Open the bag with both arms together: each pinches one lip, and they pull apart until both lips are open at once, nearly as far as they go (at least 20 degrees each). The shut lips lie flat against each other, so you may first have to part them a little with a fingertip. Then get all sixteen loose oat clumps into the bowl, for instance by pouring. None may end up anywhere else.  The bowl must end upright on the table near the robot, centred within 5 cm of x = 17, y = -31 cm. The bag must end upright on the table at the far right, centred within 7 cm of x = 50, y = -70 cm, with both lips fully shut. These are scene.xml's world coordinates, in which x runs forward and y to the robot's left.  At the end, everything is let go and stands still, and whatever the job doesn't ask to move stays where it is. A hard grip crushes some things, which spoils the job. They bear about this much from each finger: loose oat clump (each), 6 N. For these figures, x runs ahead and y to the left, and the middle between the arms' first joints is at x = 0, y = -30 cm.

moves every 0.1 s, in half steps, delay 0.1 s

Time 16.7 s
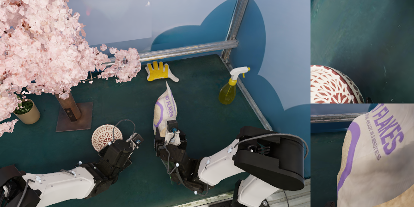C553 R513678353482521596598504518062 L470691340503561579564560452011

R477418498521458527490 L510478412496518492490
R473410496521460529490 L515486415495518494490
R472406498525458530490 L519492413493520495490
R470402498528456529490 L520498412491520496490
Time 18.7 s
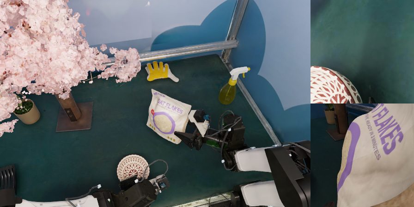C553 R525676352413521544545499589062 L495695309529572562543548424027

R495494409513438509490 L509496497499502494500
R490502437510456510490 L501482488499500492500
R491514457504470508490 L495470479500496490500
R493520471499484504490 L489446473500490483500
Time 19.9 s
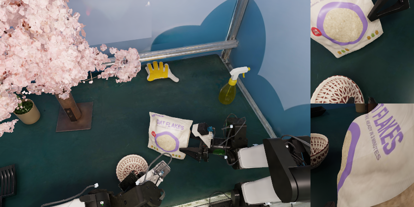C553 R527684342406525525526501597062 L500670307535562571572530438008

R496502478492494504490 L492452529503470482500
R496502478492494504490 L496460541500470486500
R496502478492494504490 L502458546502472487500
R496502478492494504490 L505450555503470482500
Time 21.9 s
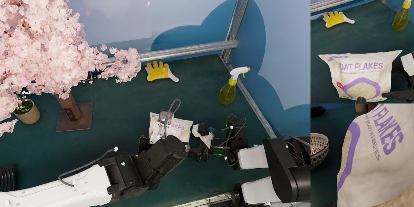C553 R527684341406525525526501596062 L511645328525550583596500471000

R495502482492494504490 L484500501501494506500
R495502482492494504490 L486502500501494506500
R495502482492494504490 L486502500501496506500
R497502483492494504490 L486502500501496506500
R497502483492494504490 L486500500501496506500
R497502483492494504490 L486500500501496506500
R497500483492494504490 L486500500501496506500
R495502482492494504490 L486500500501496506500
R495502482492494504490 L486500500501496506500
R497502483492494504490 L487500501
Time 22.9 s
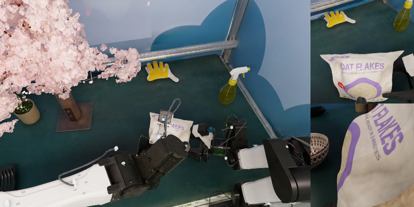C553 R527684341406525525527501596062 L510645329524550583596501472000

R497502483492494504490 L490498500
R497502483492494504490 L493498500
R495502482492494504490 L496496499
R495502482492494504490 L496496499
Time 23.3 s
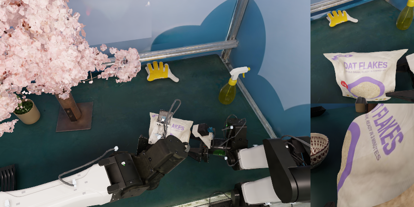C553 R527684341406525525526501596062 L509646329522550584596503473000

R497502483492494504490 L496496499
R497502483492494504490 L497496500
R497502483492494504490 L497496500
R497502483492494504490 L497496500
R497502483492494504490 L497496500
R497502483492494504490 L497496500
R496500485492494504490 L497496500
R496502485492494504490 L497496500
R498500489496496502490 L501498530501498498500
R499500494497498500490 L505498559500496497500
R500500500500500500490 L510498583501494496500
L520504558
L531514553497506498500
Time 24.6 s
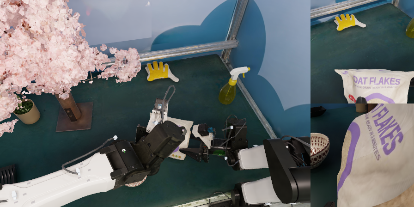C553 R527684341406525525526501596062 L507644338517549585598502480000

L536516560494510498500
L540512557495510497500
L531536546497510498500
L529554525498512499500
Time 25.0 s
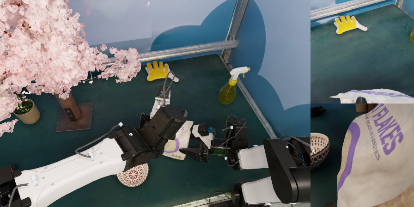C553 R527684341406525525526501596062 L509646348516551585598501481000

L527566514498512499500
L524580507497510500500
L520570509497508500500
L519564508496508502500
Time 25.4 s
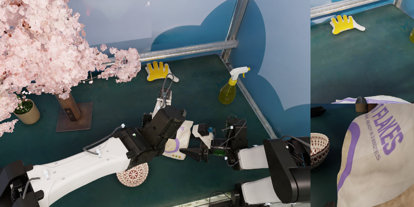C553 R527684341406525525527501596062 L511650351518549585598499479000

L515564510494508505500
L514564512491508509500
L512564514490508510500
L512564514488508511500
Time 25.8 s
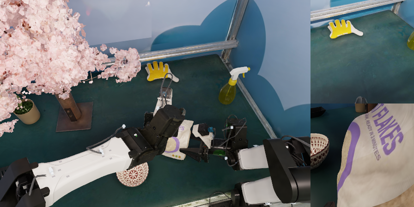C553 R527685341407525526527502596062 L513651353520546587598497479000

L511564515486508512500
L511564515486508512500
L510564514486508512500
L510564514486508512500
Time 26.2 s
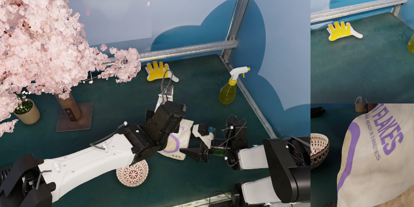C553 R527685341406525525527502596062 L514651357520545587598496480000

L509538511486508512500
L509510509488508514500
L508484503488508514500
L508456499490508510500
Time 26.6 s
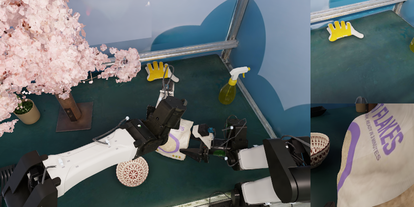C553 R527685341406525525526501596062 L514650360519548586598498480000

L507458490488504499500
L504478483483500493500
L500512476474492482500
L501524471469486471500
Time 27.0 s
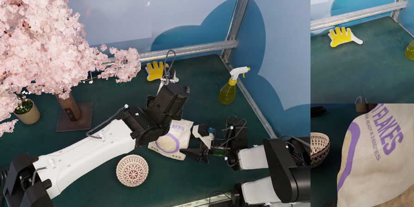C553 R527685341406525525526501596062 L514640360519549585598495481000

L502528470468482463500
L503526468467480457500
L506520467469480454500
L506514467468478451500
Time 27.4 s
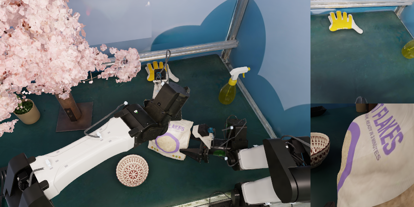C553 R527685341406525525526501596062 L513643356519557580597478493000

L506506467469478449500
L504500466469478449500
L502494465471476448500
L500488466472476446500
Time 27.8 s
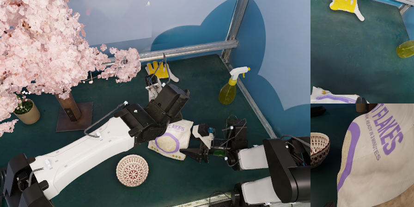C553 R527685341406525525526501596062 L513646353521564574591459510000

L498482464473476447500
L498486464473476447500
L496494463469476449500
L496506463468476451500
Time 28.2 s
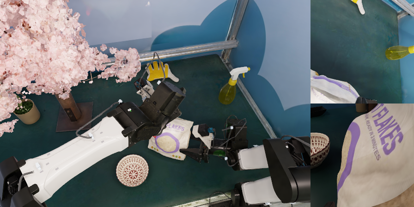C553 R527685341406525525526501596062 L513644350527566570575440527000

L496512463467476453500
L496512461467478453500
L497508462468478451500
L499504463469478449500
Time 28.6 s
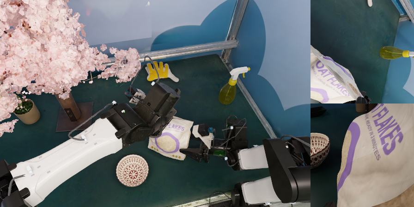C553 R527685341406525525526502596062 L511645346532569565556431546000

L502504470472478453526
L504504476475480456526
L506508487481488467517
L506512495488494479500
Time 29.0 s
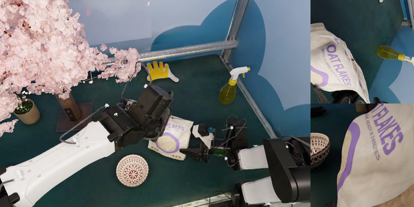C553 R527685341406525525526502596062 L510647343537571560534429562025

L507510500492500487500
L507512500496502492500
L507518500495504497500
L507520500495504497500
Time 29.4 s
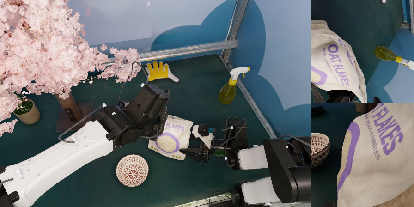C553 R527685341406525525526502596062 L509647344538570560530429564025

L507522497494504498500
L508522496494504498500
L511522495494506498500
L512522494494506498500
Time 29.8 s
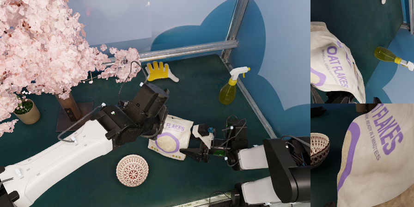C553 R527685341406525525526502596062 L509647345538570560530429564025

L511522495496506499500
L509522494496504499500
L511522495496504499500
L509522494496504499500
L509522494496504499500
L509522494496504499500
L511522495496504499500
L509522494496504499500
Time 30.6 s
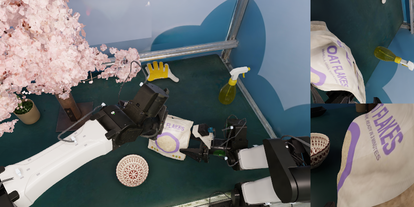C553 R527685341406525525526502596062 L509647345538570560530429564025

L509520494496504499500
L509518494496504499500
L509518494496504499500
L509518494496504499500
L509516494496504499500
L509516494496504499500
L508518496
L508516496
L508516496
L508518496
L508516496
L518524498494506501500
L528532498494506501500
L534538500493508503500
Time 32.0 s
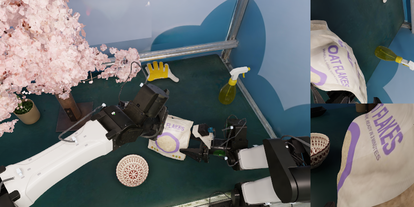C553 R527685341406525525526502596062 L509649345538571559530430564025

L538536502493508503500
L534526500494506501500
L529518496497506500500
L523516492497506500500
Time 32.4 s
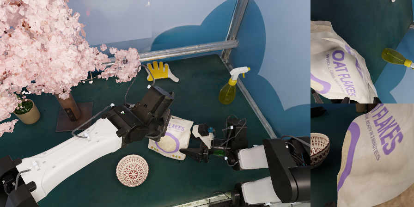C553 R527685341406525525526502596062 L512655346536574557533433567025

L519516494497506500500
L517516497
L517518497
L516518501497504500500
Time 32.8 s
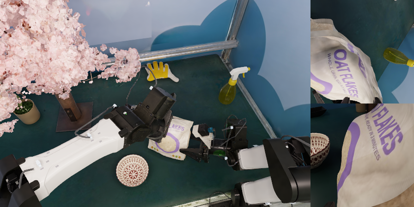C553 R527685341406525525526502596062 L512656346536574556533433567025

L517518504
L514516508
L513514509497502500500
L511514508
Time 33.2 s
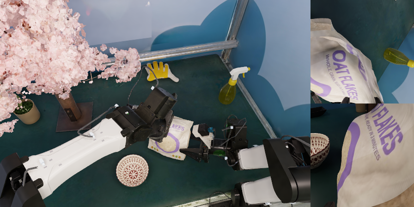C553 R527685341406525525526502596062 L513657347536574556533433567025

L509514509497502500500
L508512506
L508512506
L508512506
L508512506
L508512506
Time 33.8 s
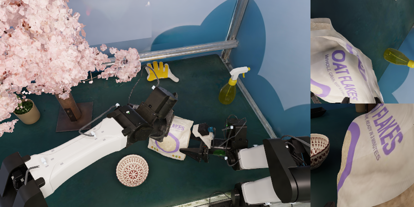C553 R527685341406525525527503596062 L514657347536575556534434567025

L507512505
L503508502
L502504501
L502504501
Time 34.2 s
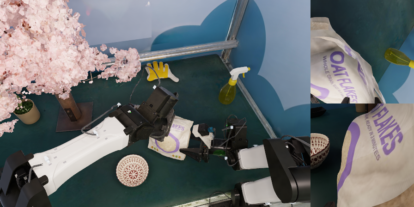C553 R527685341406525525527502596062 L514658348536575555534434567025

L502504501
L502504501
L502504501
L502504501
L502504501
L502504501
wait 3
R500500500500500500506 L494494501
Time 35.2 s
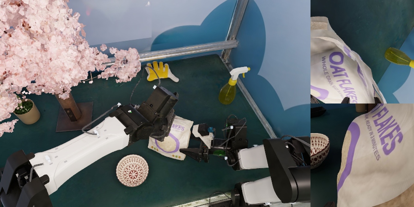C553 R527685341406525525526502596062 L515658348537575555534434567025

L489488502501502498500
L489488502501502498495
L490488500501500498495
L488488499501498498492
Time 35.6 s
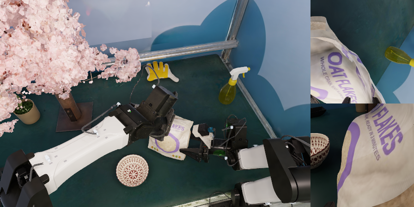C553 R527685341406525525526502596062 L515658348538575554534434567022

L487490498500498500492
L486492495500498500492
L485494494499498502494
L484496491498498503495
